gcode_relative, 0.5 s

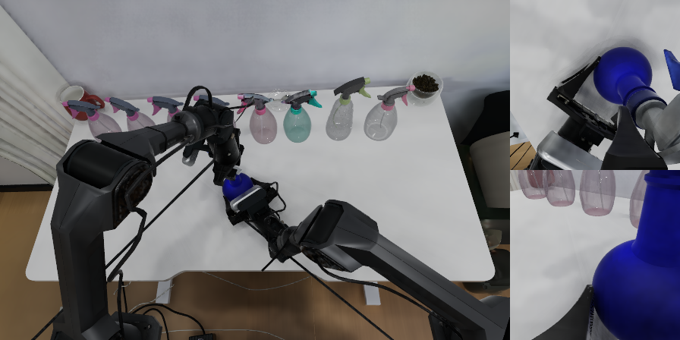R 374 120 28, 78 55 -30, 57 -82 0, 85. L 385 126 136, 3 -1 -100, 96 -26 3, 34. Camera 2 -1 850, 47 9 -88, 0 -100 -10

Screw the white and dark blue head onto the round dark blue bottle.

T1 G91 G1 X0.1 Y0.1 Z-0.6 A0.0 B0.0 C0.0 S75.8
T2 G91 G1 X-0.1 Y-0.5 Z-0.3 A0.4 B-0.1 C-19.0 S23.4
